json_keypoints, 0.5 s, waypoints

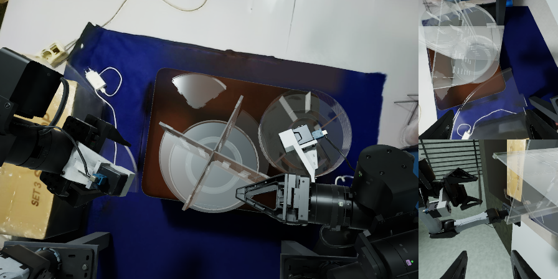R 169 -96 354, 6 96 -26, -12 -26 -96, 51. L 206 121 331, -11 -52 -85, -93 36 -10, 82. Camera 174 -38 835, 16 1 -99, 5 -100 0
{"right": {"points": [162.6, -211.8, 385.9, 173.4, -87.2, 388.4, 165.2, -105.4, 320.1]}, "left": {"points": [219.3, 184.0, 432.9, 159.0, 139.8, 326.2, 253.3, 103.2, 336.6]}}

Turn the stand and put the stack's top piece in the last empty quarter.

{"right": {"points": [160.7, -182.9, 387.0, 155.5, -58.0, 387.7, 152.4, -77.5, 320.3]}, "left": {"points": [174.6, 126.2, 451.4, 120.8, 77.7, 345.2, 205.2, 43.4, 357.9]}}
